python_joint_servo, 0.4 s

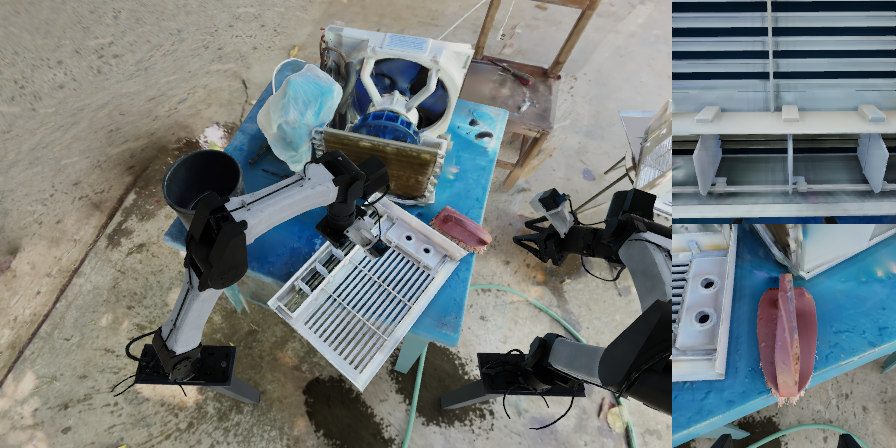R joints -25 71 47 -48 -47 -65, 271 -364 157, 50 58 -65, 75 -67 -2, 51. L joints -51 127 116 -78 0 78, 271 39 109, 0 0 -100, -78 63 0, 37. Camera -133 31 872, 50 2 -86, 3 -100 -1
right.servo_j([-0.434, 1.242, 0.820, -0.843, -0.818, -1.137])
right.gripper.move(0.051)
left.servo_j([-0.888, 2.221, 2.021, -1.369, 0.005, 1.359])
left.gripper.move(0.037)

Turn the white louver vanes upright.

right.gripper.move(0.052)
left.servo_j([-0.887, 2.225, 2.055, -1.414, 0.005, 1.359])
left.gripper.move(0.038)
